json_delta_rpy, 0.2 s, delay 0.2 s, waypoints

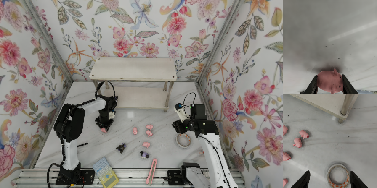R 245 -271 173, 51 23 -83, 42 -91 1, 66. L 279 193 21, -26 14 -96, -43 -90 -2, 40. Camera -125 -57 876, 64 0 -77, 0 -100 0

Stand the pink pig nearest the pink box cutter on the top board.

{"right": {"position": {"x": 0.2, "y": 0.1, "z": 0.1}, "rotation": {"roll": -0.2, "pitch": 0.0, "yaw": -0.3}}, "left": {"position": {"x": 0.1, "y": -0.5, "z": 39.2}, "rotation": {"roll": 0.1, "pitch": -0.1, "yaw": 0.4}, "grip": 0.37}}
